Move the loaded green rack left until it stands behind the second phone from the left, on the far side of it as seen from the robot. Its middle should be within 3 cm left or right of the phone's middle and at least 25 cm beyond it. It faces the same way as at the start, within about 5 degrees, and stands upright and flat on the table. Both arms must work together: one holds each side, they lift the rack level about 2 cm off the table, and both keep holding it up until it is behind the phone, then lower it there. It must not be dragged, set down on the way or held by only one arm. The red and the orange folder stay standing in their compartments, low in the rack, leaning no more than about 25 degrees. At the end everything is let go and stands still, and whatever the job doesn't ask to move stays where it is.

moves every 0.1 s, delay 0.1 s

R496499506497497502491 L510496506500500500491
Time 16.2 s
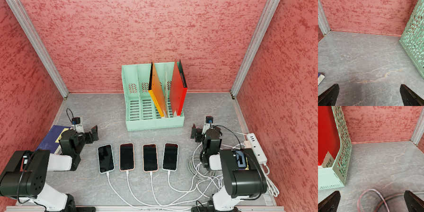C549 R555700389502531595600501497093 L402700387502534594600492501093

R492498513494494504491 L519493512500499501491
R488494522491491506481 L530488518500498501485
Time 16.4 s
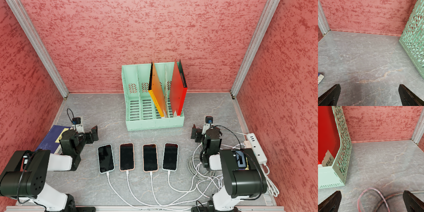C549 R554701389501533594600502498087 L404700388503534594600492500087

R486489527490489508486 L532483523501496501489
R487493522490490507493 L523486520500495501494
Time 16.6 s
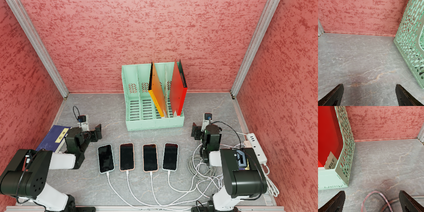C549 R553699393496536593600504502075 L411698390504533594600493498077

R485499519487489508485 L521490518499493501489
R483503519484488509485 L523491518498493501489
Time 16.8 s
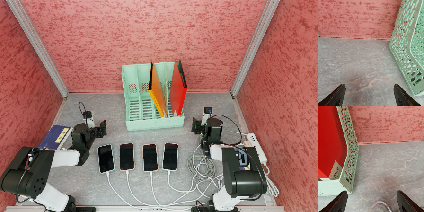C549 R550696398489539591599508508065 L417695394503532595600494498069

R485503518485489508492 L522492516498494501495
R485500518486489508486 L524489517499494501489
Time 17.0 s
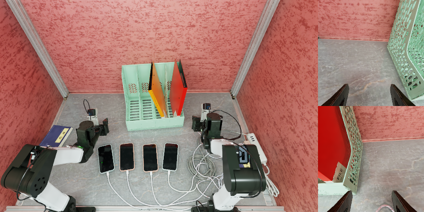C549 R548695402483544588598513513057 L423693397503532595600495498063

R484501517485488508486 L524490517499493501489
R485502516486489508492 L523491516498494501494
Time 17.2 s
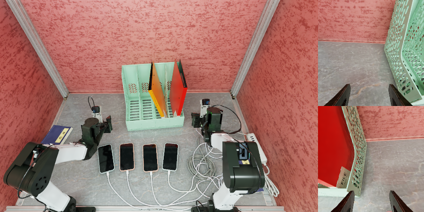C549 R547695404479548585598515516048 L426691398502532595600496500056

R485500517486488508485 L525490517498494501488
R484501517485488509485 L525490519498493501489
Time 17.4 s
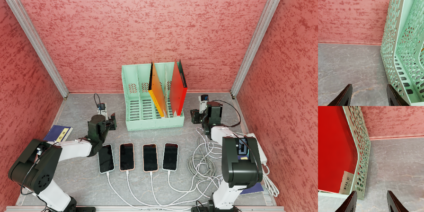C549 R545694408473552581596520520040 L431689401501532595600496500050

R485502514486489508492 L522492517499494501494
R485502512486489508500 L523493518499494502491
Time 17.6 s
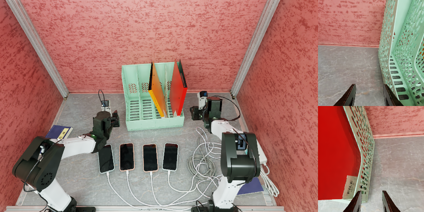C549 R543693412467555577594525523030 L436687404500532595600497502042

R485505509486489508500 L520495518498494502491
R487504510487489507500 L521493519499494502495
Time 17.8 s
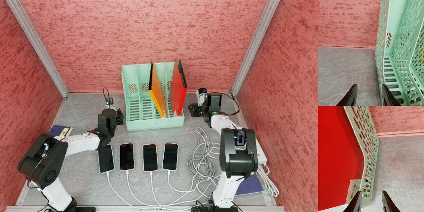C549 R541693415461558572592530525030 L440686407498532595600497503036

R490504505491491505500 L514495513499495501500
R490505502492492504500 L508499513499496501500
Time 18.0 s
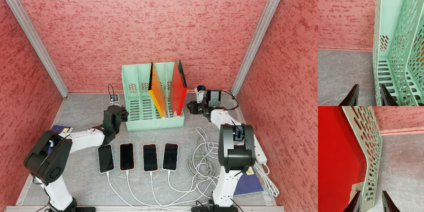C549 R539694417457560567590534527030 L444684410497532595600498504033

R490506502493493504500 L504502514498496502500
R491505506495494503500 L505502516499496501500
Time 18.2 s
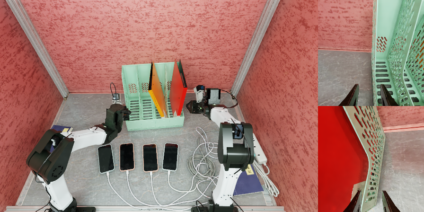C549 R538695417454562563589537528030 L446684411496532595600499505033

R492503506496494503500 L505501514499497501500
R492502504497495503500 L505500512500497501500
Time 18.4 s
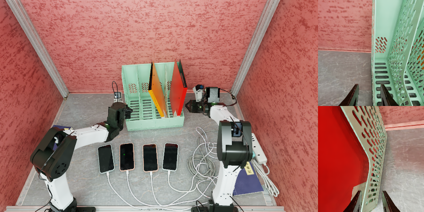C549 R538696419452563561588539529030 L447684413495533594600500506033

R492500505498495502500 L505499511
R492500504498495502500 L505499511
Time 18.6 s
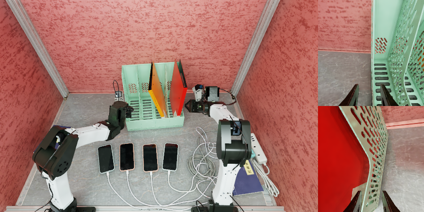C549 R537697419451564559587540529030 L447684415494533594600500506033

R493500505498495502500 L506499510
R493500505498496502500 L505500509
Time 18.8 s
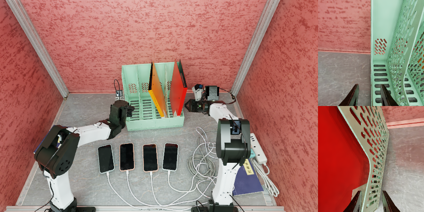C549 R537697420450564558586541530030 L448684416494533594600500507033

R494500503499496502500 L504500507
R495499502499497501500 L503500505
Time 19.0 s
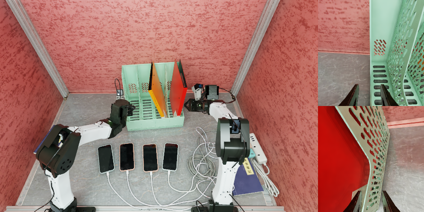C549 R536697421449564557586542530030 L449684417493533594600500507033

R496498501500497501500 L502500504
R496498502500497501500 L502499503
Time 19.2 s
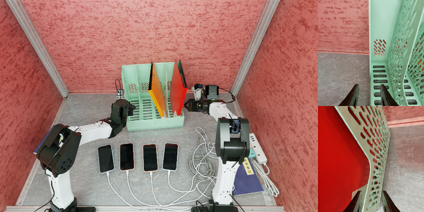C549 R536697421449565556586542530030 L449685418493533594600500507033

R496498502500497501500 L502499503
R496498502500497501500 L502499503
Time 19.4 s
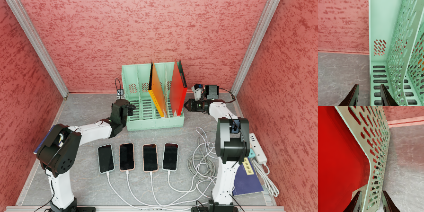C549 R536697421448565556585543530030 L449684418493533594600500507033

R497498501 L501500502
R498499500
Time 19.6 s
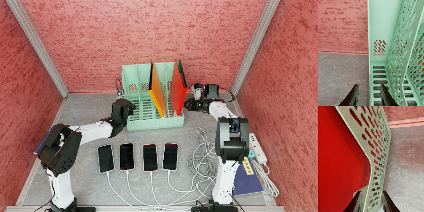C549 R536697421447564556585543531030 L449684418493533594600500508033

hold
hold
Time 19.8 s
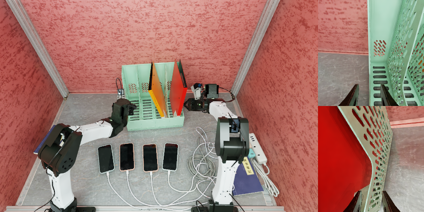C549 R535697421447564555584543532030 L449684418492533594600501508033

hold
hold
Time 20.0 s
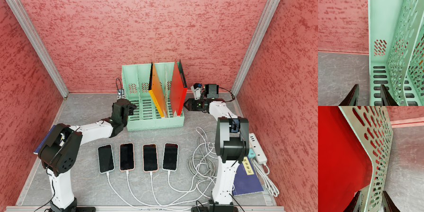C549 R535697421446564555584543532030 L449685418492533594600501508033

hold
R495507506 L499505514500499500500
R491513511 L498510526
R490514512500499500500 L497512527
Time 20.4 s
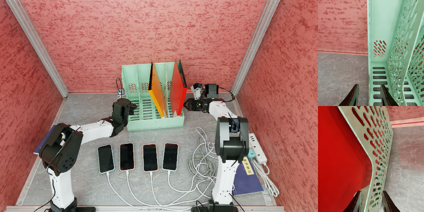C549 R535698422446564554584543532030 L450685420492533594600500508033

R490512512 L494512525
R493507512 L491508523
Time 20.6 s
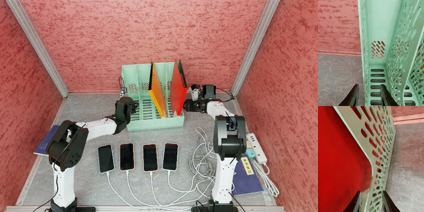C549 R533702423445565552584544533030 L451688424491533594600500509033

R495503513503502500500 L493504524
R496503512503502500500 L495504520
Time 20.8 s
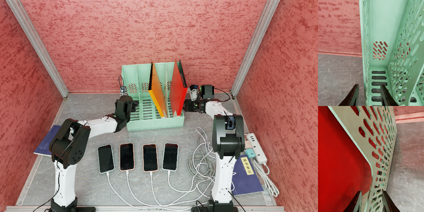C549 R531703424445565552583544534030 L450689429490533594599500510033

R496503511502502500500 L496505516
R497503510502503500500 L496505513499502501487
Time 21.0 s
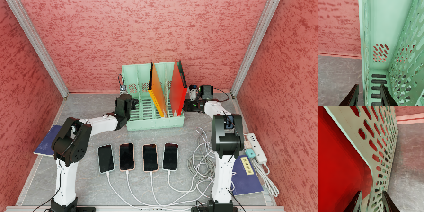C549 R530704425444565552583544534030 L450689431490532594599499510033

R497503510502503499500 L496505511499501501487
R497504510501503499500 L495505511499501502493
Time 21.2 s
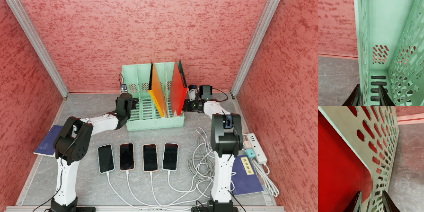C549 R530705426444564552583544534030 L450690433491532594599499510024

R497505511501503499500 L495505511
R498506510 L495505511
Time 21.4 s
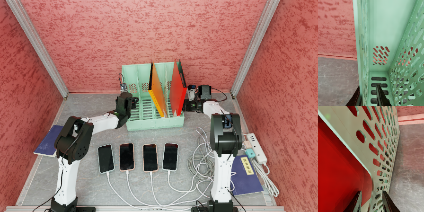C549 R529706427444564553583544534030 L450690435490532594599499511021

R499504508501503499500 L495505509
R500502507501503499500 L495504506
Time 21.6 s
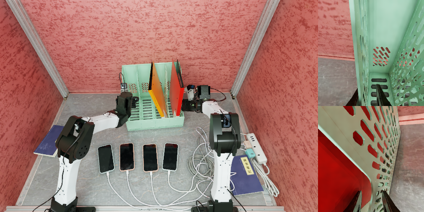C549 R528707428444564552583544534030 L449691436490532594599499511021

R501499506502503499500 L496503503
R502498505502503500500 L495502502
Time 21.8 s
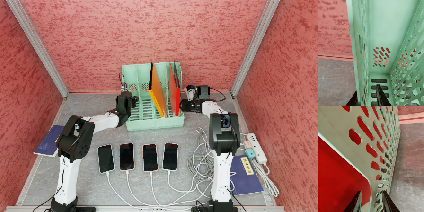C549 R528707428444565552583544534030 L449691436490532594599499511021

R502499505 L495502502
R501499504 L496502502
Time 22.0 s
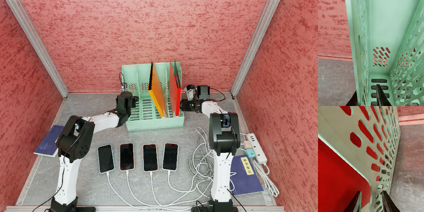C549 R528707428445564553583544534030 L449691436490533594599500510021

R501500503 L497502501
R501501501
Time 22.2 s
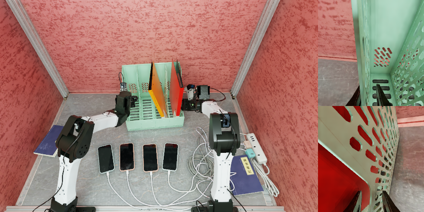C549 R528706429445564554584543533030 L448691437491533594600500510021

hold
R501502499
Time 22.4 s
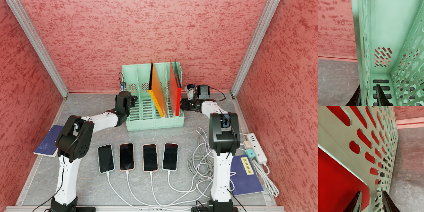C549 R528706430446563555584543533030 L448691437491533594600501509021

R500503498
R500503498
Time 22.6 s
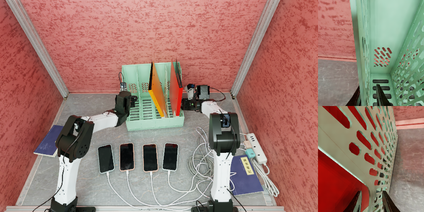C549 R528706430446563555584543533030 L448691437491533594600501509021

R500503497
R500503497
R500502498
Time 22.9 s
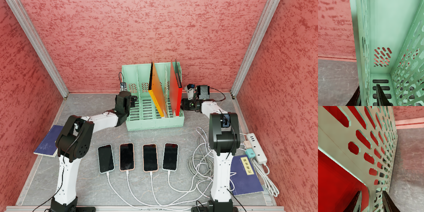C549 R528707429446564555584543532030 L448691437491533594600501509021

hold
hold
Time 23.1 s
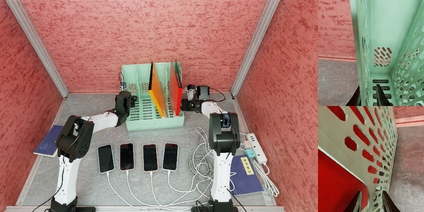C549 R528707429446564555584543532030 L448691437491533594600501509021

hold
L500501500500500500494
R500498500 L500500500500500499494
R500498500500499500494 L500500500500500500490
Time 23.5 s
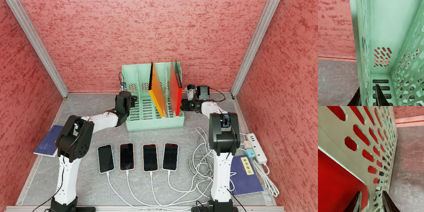C549 R528707429446564555584543532030 L448691437491533594600501509015

R500498500500499500494 L500500500500500500492
R500498500500499500489 L500500500500500500494
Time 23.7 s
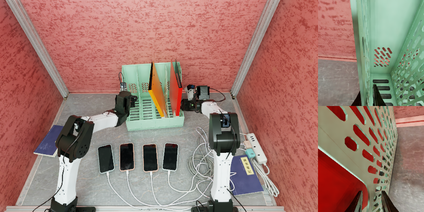C549 R529707429446564555584543532026 L448691437491533594600501510009

R500498500500499500489 L502500499500501499495
R500497501500499500489 L503500499
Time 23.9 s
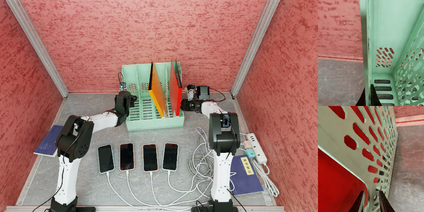C549 R528707429446564555584543532020 L447691437490533594599501510003

R500498501500500500491 L504500499
R500498500500500500494 L502500499
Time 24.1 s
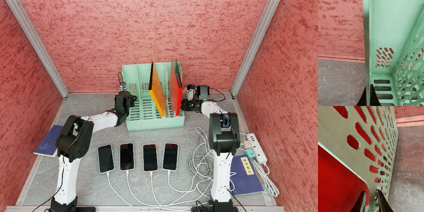C549 R529707429447565555585542532018 L448691437491533594600500510002

R498498500500499501494
R498488503501499501504 L499491503500499499504
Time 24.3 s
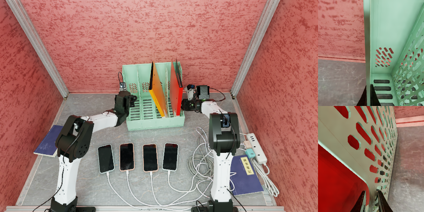C549 R529707429447565555585542532017 L448691437491533594600500509002

R497478507 L499482507501500497500
R497467508501499500500 L499473508501500497500
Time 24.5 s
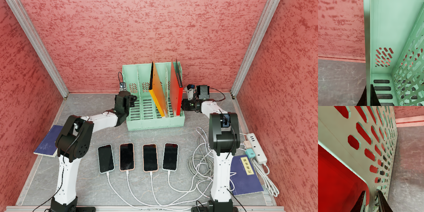C549 R529707430448566554585541532017 L448691437491533594600500509002

R497457509 L500463509502500496500
R496462507504500502500 L500467507503500496500
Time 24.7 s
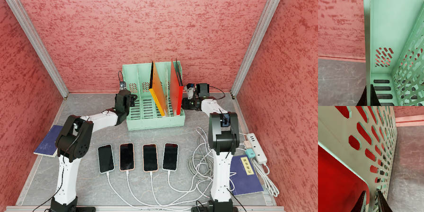C549 R529706430449568552586541531016 L448691438491535593600500509002

R495468507507500503500 L499472505505500496500
R495473508508500504500 L499475504506499497500
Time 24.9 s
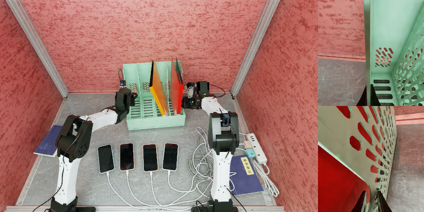C549 R530705429450570550586540530016 L448690438492537592600500509002

R495476507509500504500 L499478503506499497500
R495478507509500504500 L499479503506499497500
R495478507509500504500 L499479503506499497500
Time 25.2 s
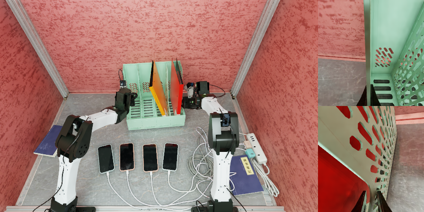C549 R530705429450570550586540530016 L448690438492537592600500509002

R495477507508500504500 L499479503506499496500
R495477506508500504500 L499479503506500496500
